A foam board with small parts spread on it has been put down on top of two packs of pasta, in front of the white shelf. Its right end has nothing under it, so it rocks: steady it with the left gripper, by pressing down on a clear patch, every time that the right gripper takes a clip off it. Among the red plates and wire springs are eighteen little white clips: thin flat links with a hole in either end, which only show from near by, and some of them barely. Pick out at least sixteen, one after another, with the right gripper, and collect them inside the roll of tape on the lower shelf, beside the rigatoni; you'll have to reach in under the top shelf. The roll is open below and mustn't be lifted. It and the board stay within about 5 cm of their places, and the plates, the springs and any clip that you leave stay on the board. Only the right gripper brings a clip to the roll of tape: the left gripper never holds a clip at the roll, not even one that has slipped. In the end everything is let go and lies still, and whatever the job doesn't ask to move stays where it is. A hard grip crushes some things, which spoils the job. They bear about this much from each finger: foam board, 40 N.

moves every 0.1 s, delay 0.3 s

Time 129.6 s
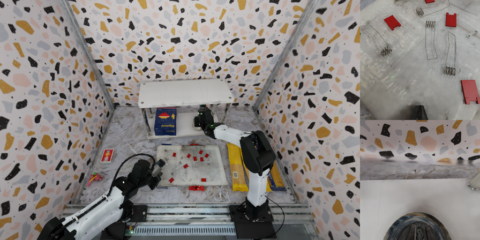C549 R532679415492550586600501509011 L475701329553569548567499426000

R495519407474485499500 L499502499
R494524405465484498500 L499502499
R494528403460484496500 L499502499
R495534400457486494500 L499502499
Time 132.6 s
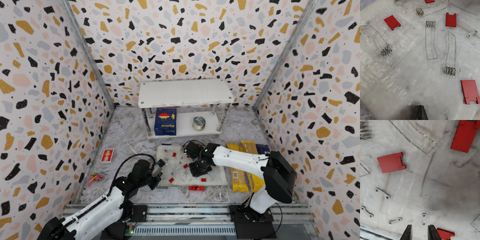C549 R523699329489599503593509536018 L475701329553569548567499426000

R506515497497499496487 L499502499
R506513497497499496487 L499502499
R507510498499499496494 L499502499
R508507499500500497500 L499502499
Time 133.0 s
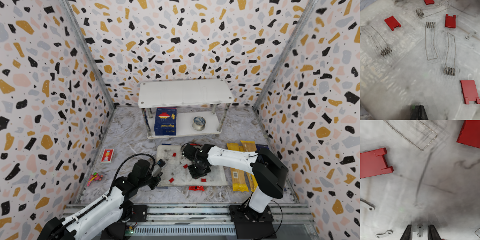C549 R523704328494600498593506536015 L475701329554569548567499426000

R501482508508500505500 L498502499
R495457516515500514500 L498502500
R496453531523501515505 L499502499
R499459544529502513500 L499502499
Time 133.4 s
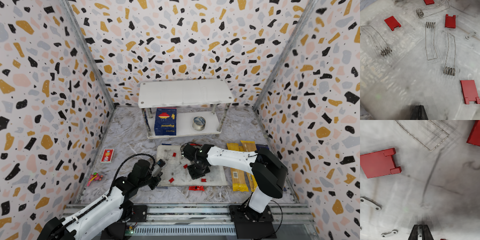C549 R522704328493600498593508536006 L475701329554569548567499426000

R502468561534505510500 L499502499
R505471573537507508500 L499502499
R504457584543509511500 L499502499
R502443592548510514500 L499502499
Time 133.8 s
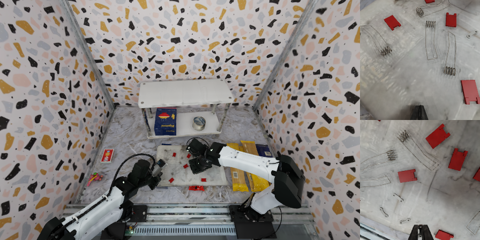C549 R520690336477595520592514538006 L475701329553569548567499426000

R503443595550511515500 L499502499
R504447595550512513500 L499502499
R507449592549512513500 L499502499
R509447589548513513500 L499502499
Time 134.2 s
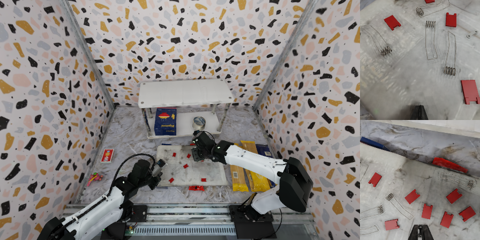C549 R522680360472578556594510533006 L475701329553569548567499426000

R511449586545513512500 L499502499
R513450582542513511500 L499502499
R514471574530511507500 L499502499
R514487568519510503500 L499502499
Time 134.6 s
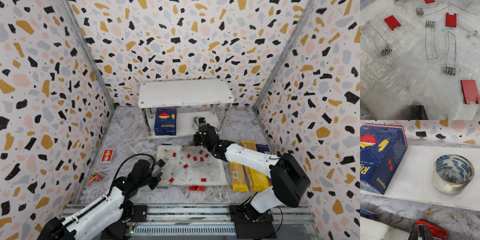C549 R524672386474547584596508526006 L475701329553569548567499426000

R513510555501507499500 L499502499
R512532542486505496500 L499502499
R510532532479503495500 L499502499
R507531525475503494500 L499502499
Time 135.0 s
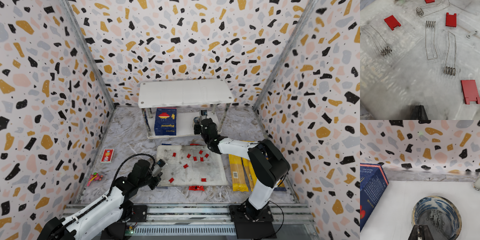C549 R528674407482534592598506517006 L475701329553569548567499426000

R505524513478503493500 L499502499
R505519503481503493500 L499502499
R506518496486502494500 L499502499
R506517496491501496500 L499502499
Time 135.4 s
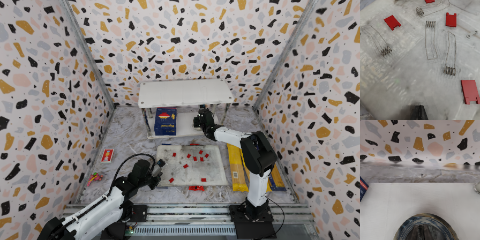C549 R529679417487549586599503513006 L475701329553569548567499426000

R505513498495501498500 L499502499
R503509501 L499502499
R502505503 L499502499
R502502504 L499502499
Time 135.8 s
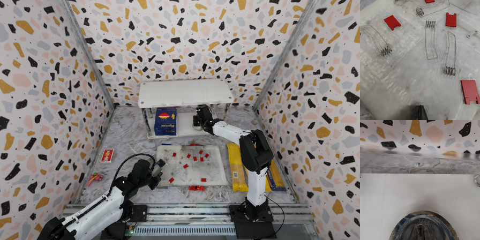C549 R530681417491561579599499512006 L475701329553569548567499426000

R501501504 L499502499
R501499504 L499502499
R501497504 L499502499
R501496504 L499502499
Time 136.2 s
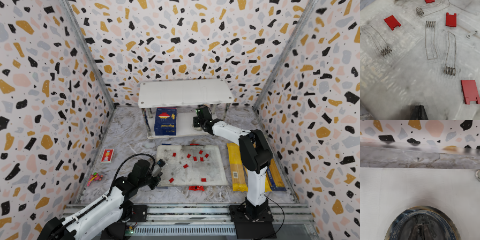C549 R530684416491563577599499512006 L475701329553569548567499426000

R500496503 L499502499
R499497502 L499502499
R499498501 L499502499
L499502499
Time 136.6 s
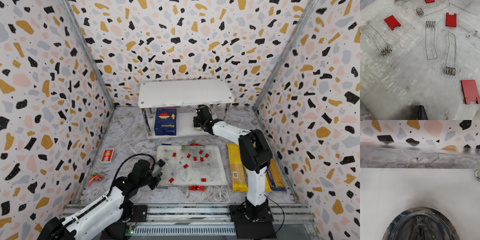C549 R531684417492562578599499511006 L475701329553569548567499426000

L499502499
L499502499
L499502499
R504510492495500496500 L499502499
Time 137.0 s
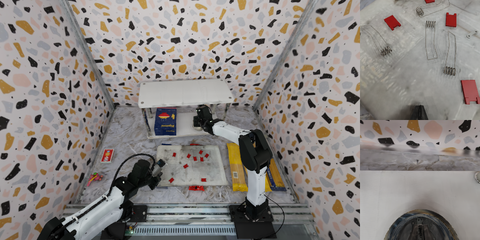C549 R531683417491562578599500511006 L475701329553569548567499426000

R509520484489500493500 L499502499
R504510492495500497514 L499502499
R498496503502500501506 L499502499
R494466508516497501500 L499502499
R492442508528494500500 L499502499
R498452484524490493500 L499502499
R505463462518488487500 L499502499
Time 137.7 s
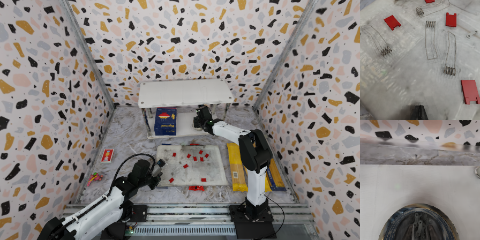C549 R531683417491562578599499512012 L475701329553569548567499426000

R503475434509481482507 L499502499
R500487417502475478507 L499502499
R503501406493468473500 L499502499
R505513402486463469500 L499502499
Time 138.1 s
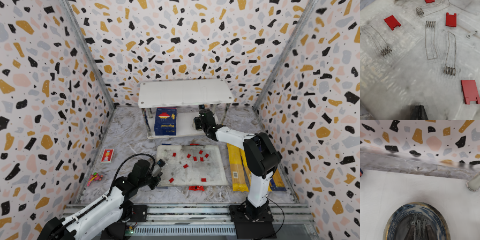C549 R532678410488552585597490520013 L475701329553569548567499426000

R510525400480461468500 L499502499
R513535397476460467500 L499502499
R516542395473460467500 L499502499
R519544395471460468500 L499502499
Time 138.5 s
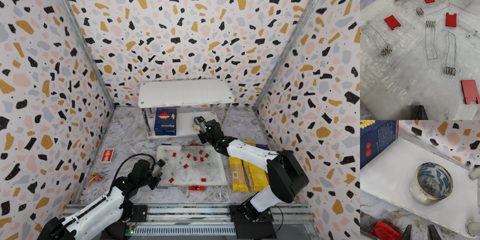C549 R533675384476558578583471547018 L475701329553569548567499426000

R523545396470460469500 L499502499
R527544396469460471500 L499502499
R526541405469459471500 L499502499
R524538414470459472500 L499502499
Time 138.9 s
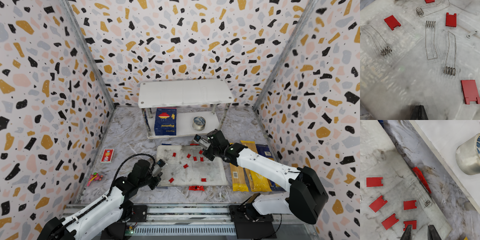C549 R535684355472582549545466583018 L475701329553569548567499426000

R519530435477465477500 L499502499
R514523452485471481500 L499502499
R510511470491481489500 L499502499
R508504480494488493500 L499502499
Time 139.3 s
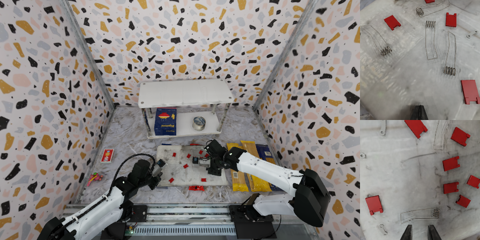C549 R538695332482597518504483598018 L475701329553569548567499426000

R509502486495494495500 L499502499
R509501487495496496500 L499502499
R509501488496496496500 L499502499
R509501488496497496500 L499502499
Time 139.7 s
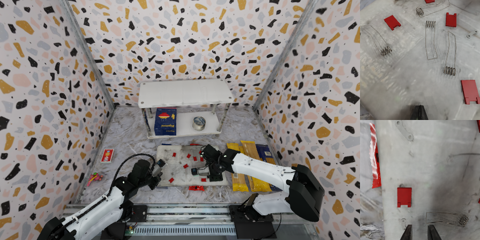C549 R539697328487598512490487599018 L475701329553569548567499426000

R507501489496497497500 L499502499
R505500492497498498500 L499502499
R503500495 L499502499
R501499497 L499502499
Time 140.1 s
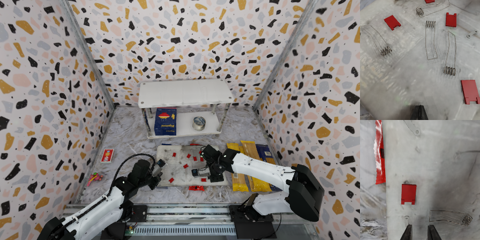C549 R540697326489599510488489599018 L475701329553569548567499426000

L499502499
L499502499
L499502499
L499502499
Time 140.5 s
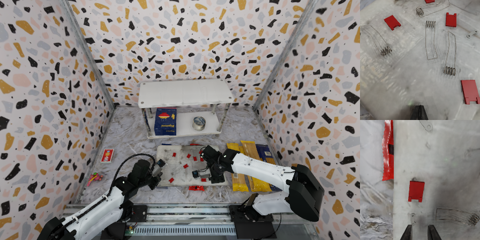C549 R541698325490599507486491599018 L475701329553569548567499426000

L499502499
L499502499
L499502499
R505511496497499496500 L499502499
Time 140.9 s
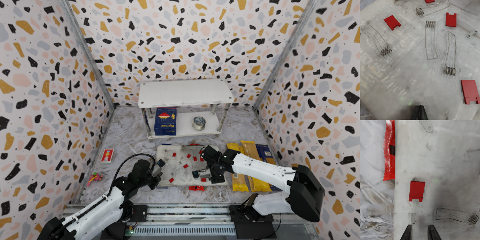C549 R541697325490599508486491599018 L475701329553569548567499426000

R510522492493497492500 L499502499
R512529490491497489500 L499502499
R514533488489497487500 L499502499
R511527491491498490500 L499502499
R509520493493499493500 L499502499
R506513496496499495487 L499502499
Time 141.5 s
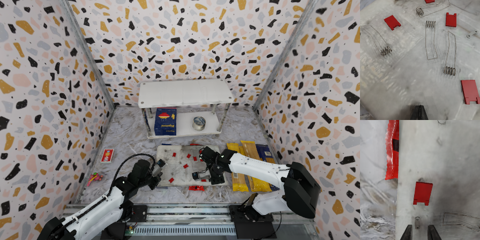C549 R542701323495600503484497599018 L475701329553569548567499426000

R505510496497500496487 L499502499
R504506497498500498495 L499502499
R503504497 L499502499
R494480508509502509500 L499502499
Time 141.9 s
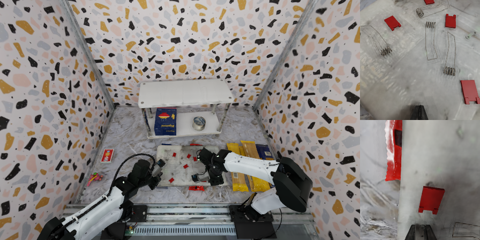C549 R543705323500600499483501599006 L475701329554569548567499426000

R485456519519505519500 L499502499
R476448541526519526505 L498502500
R472455560526533528500 L499502500
R471474577521541524500 L499502499
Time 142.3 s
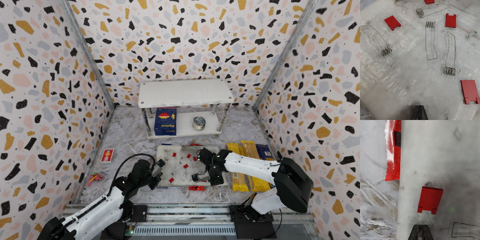C549 R542700324493600505484494598006 L475701329553569548567499426000

R470481590520544523500 L499502499
R468473597523544526500 L499502499
R469462599527543530500 L499502499
R474449599530541534500 L499502499
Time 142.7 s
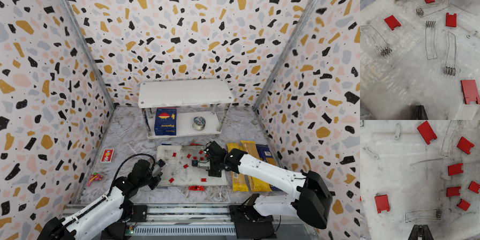C549 R534690340476592531518473595006 L475701329553569548567499426000

R480441599532540536500 L499502499
R490437596533539538500 L499502499
R497435593533538539500 L499502499
R508438589533538541500 L499502499
